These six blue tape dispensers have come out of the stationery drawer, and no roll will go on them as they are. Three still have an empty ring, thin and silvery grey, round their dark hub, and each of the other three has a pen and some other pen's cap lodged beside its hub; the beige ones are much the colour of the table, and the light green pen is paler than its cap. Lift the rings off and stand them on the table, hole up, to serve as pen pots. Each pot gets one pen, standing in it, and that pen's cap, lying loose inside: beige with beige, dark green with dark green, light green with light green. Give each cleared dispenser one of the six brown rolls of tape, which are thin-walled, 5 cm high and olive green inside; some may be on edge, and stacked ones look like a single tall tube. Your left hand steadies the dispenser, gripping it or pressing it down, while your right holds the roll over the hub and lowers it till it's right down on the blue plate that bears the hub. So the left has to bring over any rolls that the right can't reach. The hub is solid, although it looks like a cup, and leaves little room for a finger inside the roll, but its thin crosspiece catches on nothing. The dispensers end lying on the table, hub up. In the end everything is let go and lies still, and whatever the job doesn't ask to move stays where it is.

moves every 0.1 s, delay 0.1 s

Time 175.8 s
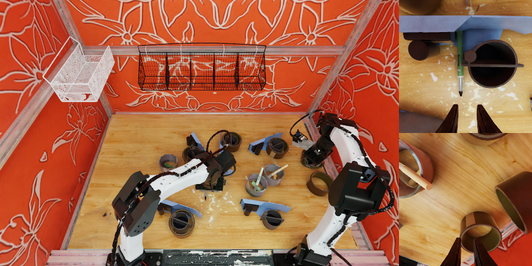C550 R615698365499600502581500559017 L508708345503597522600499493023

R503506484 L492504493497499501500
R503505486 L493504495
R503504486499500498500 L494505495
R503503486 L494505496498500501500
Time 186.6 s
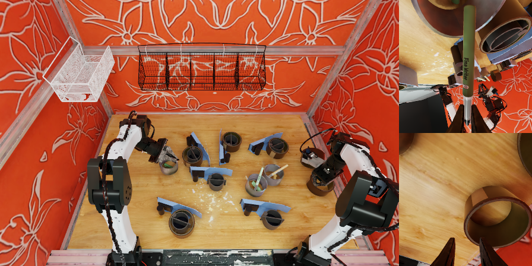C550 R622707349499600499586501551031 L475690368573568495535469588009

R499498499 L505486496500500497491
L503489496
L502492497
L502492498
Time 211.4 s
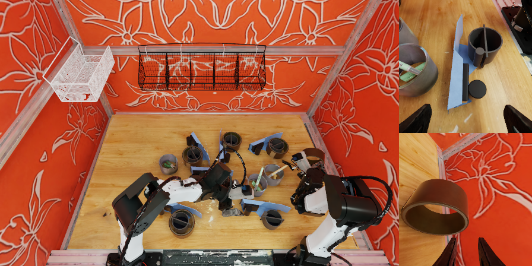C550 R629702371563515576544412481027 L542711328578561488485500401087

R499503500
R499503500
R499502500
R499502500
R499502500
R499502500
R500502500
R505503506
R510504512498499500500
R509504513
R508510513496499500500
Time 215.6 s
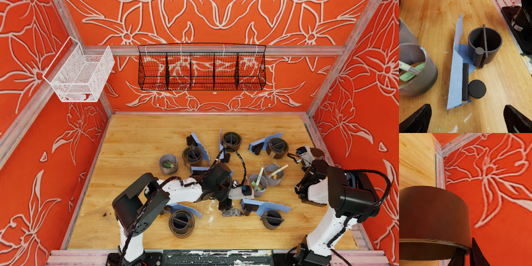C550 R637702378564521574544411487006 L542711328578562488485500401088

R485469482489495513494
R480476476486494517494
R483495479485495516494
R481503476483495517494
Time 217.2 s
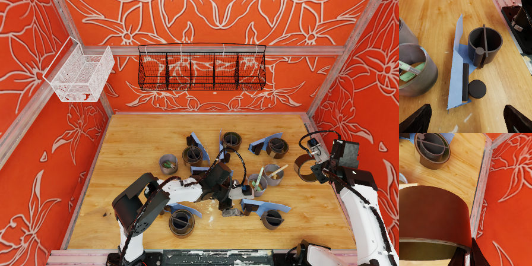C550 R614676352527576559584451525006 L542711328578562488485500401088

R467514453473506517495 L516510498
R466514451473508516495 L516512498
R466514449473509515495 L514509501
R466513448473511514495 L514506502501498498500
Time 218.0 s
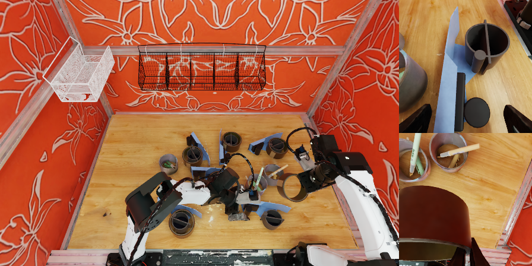C550 R593680332507598519596488526006 L549717326576563487484499401088

R477521456475513506495 L505497503
R475528456472512505495 L504497503
R479533456470512504495 L504497502
R487526462475510502495 L504497502
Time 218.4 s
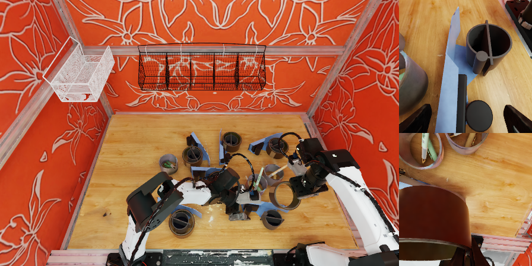C550 R587685326504600504598496519006 L549717327577563488485499401088

R491522467477508500495 L503498502
R494519470479507499495 L502499502
R494520470478505499495
R497516472481504499495
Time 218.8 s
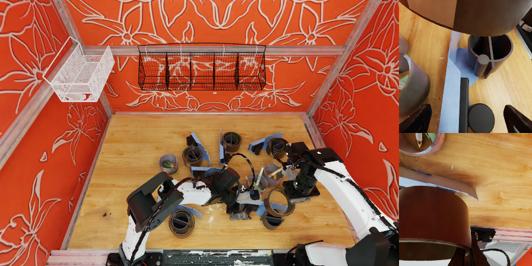C550 R583692322502599488599499512006 L550717327578562488485500401088

R498513474483503499495 L500500500499500500460
R499510475484502498495 L500500500499500500460
R499511475484501498495 L500500500500500500460
R500511476484500498495 L499500500500500500460
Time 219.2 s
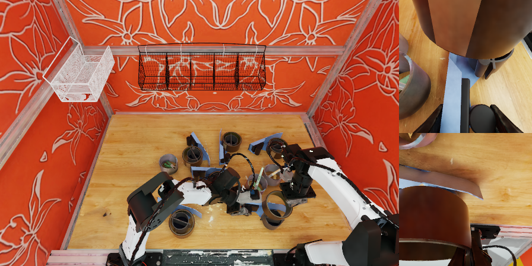C550 R582696321502598480600500509006 L550717327578562488485500401053

R501510475484500498495 L499500499500500500460
R501510475484500498495 L499500499500500500460
R501506475485500498495 L500500499
R501503476487500498495
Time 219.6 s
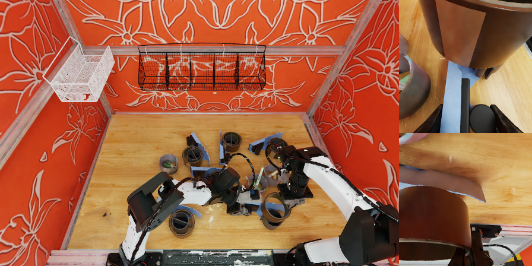C550 R582700321503596474600499509006 L550717327578562488485500401053

R501500476488500499495
R501500476489500499495
R502499476489500499495
R502500476489500499495
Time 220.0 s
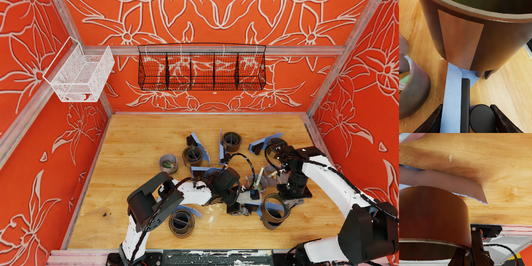C550 R582700320503596473600499509006 L550717327578562488485500401053

R502499477490500499495
R502498481491500499495
R502497486494500499495
R501497492496500499495
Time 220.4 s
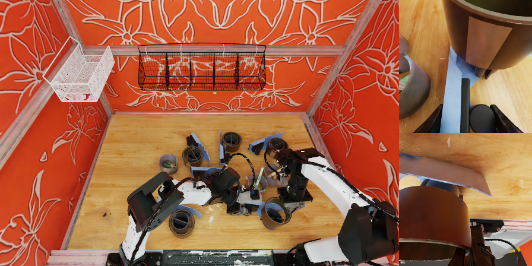C550 R582700316503594466600500509006 L550717327578562488485500401053

R501498495
R501499498
hold
hold
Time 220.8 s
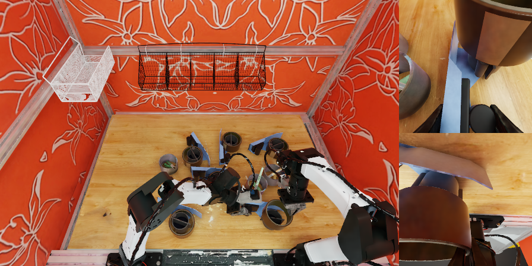C550 R582700314504593464600499509006 L550717327578562488485500401053

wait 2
R500511505502500499495
R500521508503500497495
R500528508503500498495
R500528509503499498495
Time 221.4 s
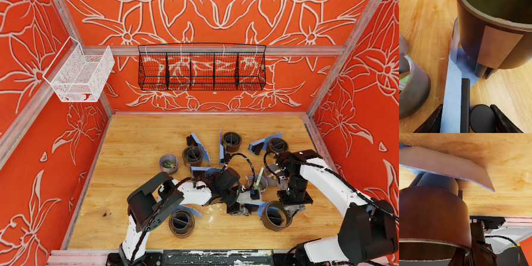C550 R582704314505593462600498509006 L550717327578562488485500401053

R500524510504499499495
R500517510505499500495
R501514509504499499495
R501513508504499499495
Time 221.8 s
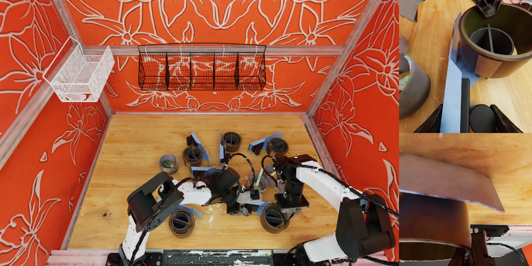C550 R582709314505593463600498508006 L550717327578562488485500401053

R502513506
R502513505
R502509506
R502509505501499499495
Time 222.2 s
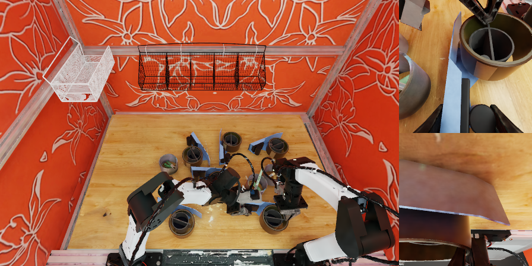C550 R582712314505593464600498508006 L550717327578562488485500401053

R503509504
R503509502
R503507502
R503504504
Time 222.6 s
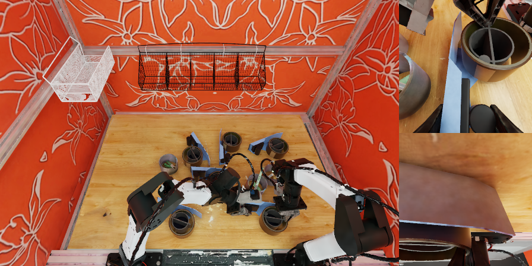C550 R582714314505593463600498509006 L550717327578562489485500401053

R503503505
R503503505
R502502505
R502502504
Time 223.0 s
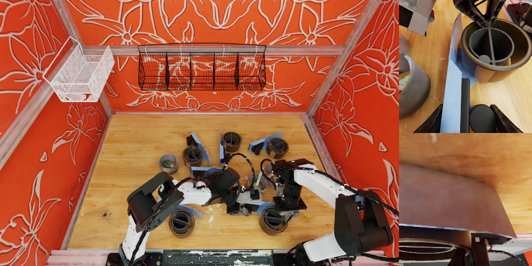C550 R582715314505593463600498509006 L550717327578562489485500401053

R502502503
R502502502
R501501501
hold
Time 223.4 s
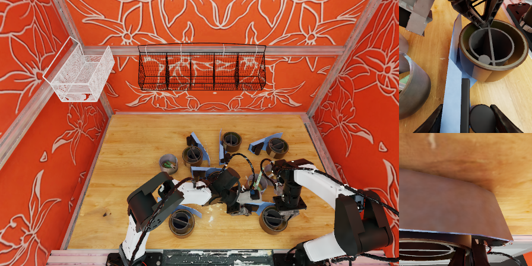C550 R582715315506593465600497509006 L550717327578562489485500401053

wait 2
R500502500
R500504500
R500504500
R500502500
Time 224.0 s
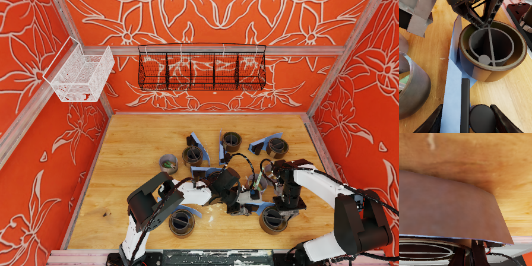C550 R582716315506593464599497510006 L550717327578562489485500401053

R500502500499501500514 L499500500500500501536
R500502500499501500510 L499500500499500501536
R500502500499501500508 L499500500499500501531
hold
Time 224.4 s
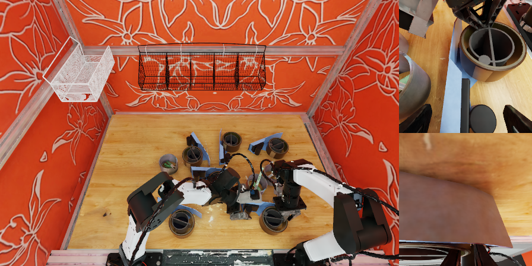C550 R583716315507593464599497510017 L550717327578562489485500401088

hold
hold
hold
R500493498 L494491500500501499500
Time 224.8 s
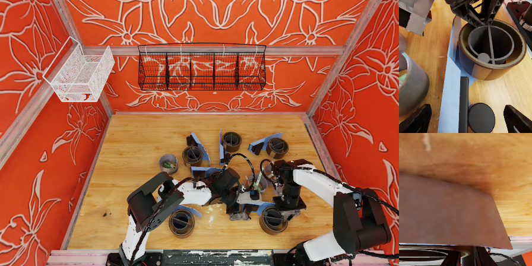C550 R583716315507593464599497510017 L550717327577562488485499401088

R500485496498500499500 L487483500
R500480496 L481473500501502498500
R500476498 L476468501502502497500
R500475499 L475469499501502498500
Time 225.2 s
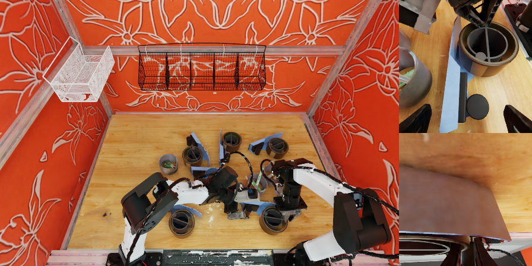C550 R583714314507592461599496510017 L546711328578562490486501401088

R500476499 L475475494
R500480498 L481486492498503500500
R500483499 L483489490498503501500
R500484499 L485491490498502501500
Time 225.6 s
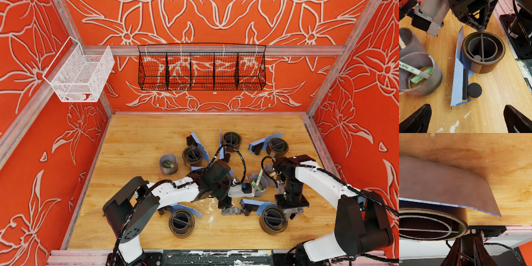C550 R583709314507592461599496510017 L541703328579561490486502401088

R500484500 L486490491
R500485501 L488488493
R500486501 L490490494
R499488501 L492495495
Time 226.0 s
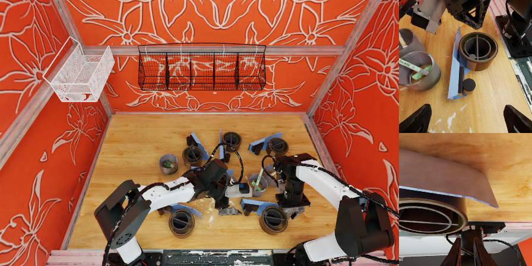C550 R583708313507592461599496510017 L538700326578562490486502401088

R499487502503500501500 L492498494
R499485503503500501500 L490499494
R499484504504500501500 L489498494498501500500
R498483504504500501500 L489497494
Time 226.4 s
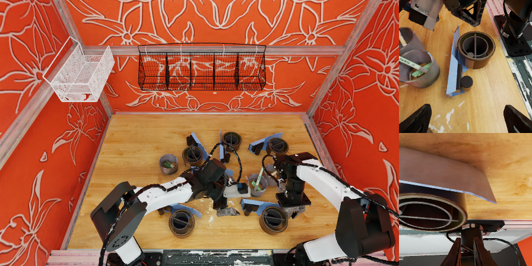C550 R583706314507592461599496510017 L535699325578562490486501401088

R499486502 L492497495
R499488501 L494499496
R499491501 L496500496
R499492501 L497501497
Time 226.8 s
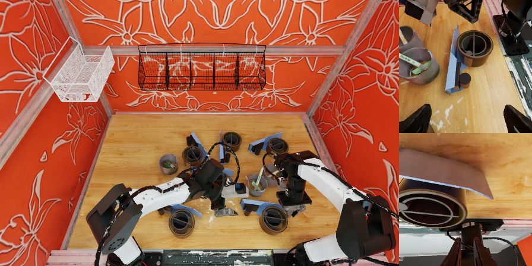C550 R583704314507592462599496510017 L534698325577562490487501401088

R499492502 L497500497
R499492502 L497500497
R499493501 L498500497
R499495500 L499499498
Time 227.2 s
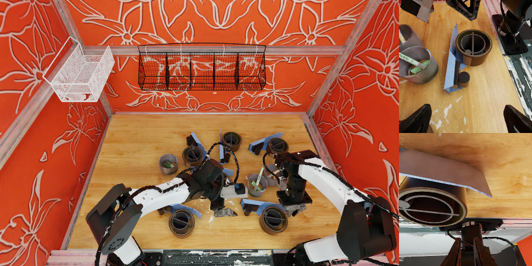C550 R583703315507593463599497510017 L534698324578562489486500401088

R500498499
hold
hold
hold
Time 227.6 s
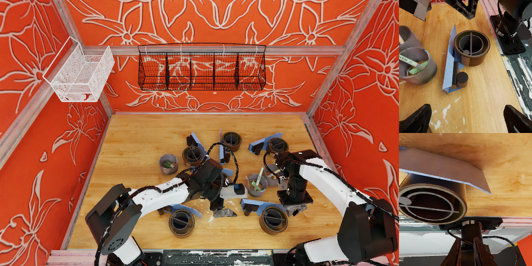C550 R583702314507593464599497510017 L533698324578562488485500401088

hold
hold
hold
hold
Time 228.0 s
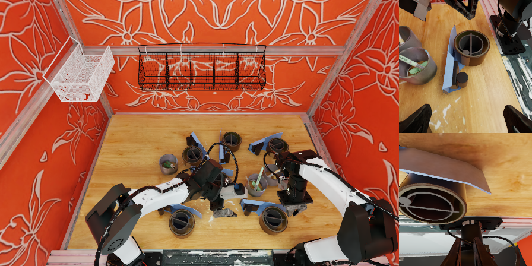C550 R583702314507593464599497510017 L533698324578562488485500401088

hold
hold
hold
hold
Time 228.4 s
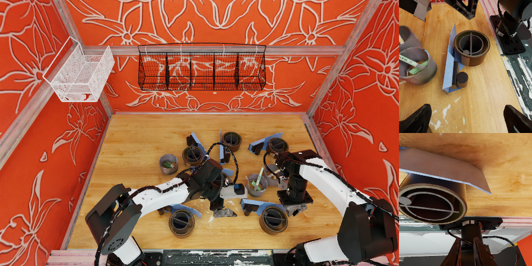C550 R583702314507593464599497510017 L533698324578562488485500401088

hold
hold
hold
hold
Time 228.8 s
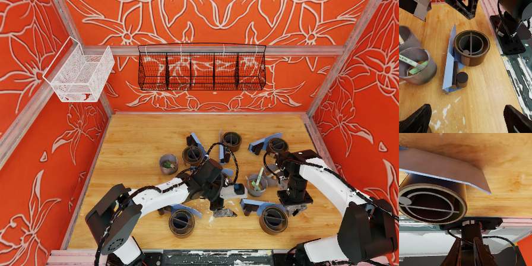C550 R583702314507593464599497510017 L533698324578562488485500401088

done
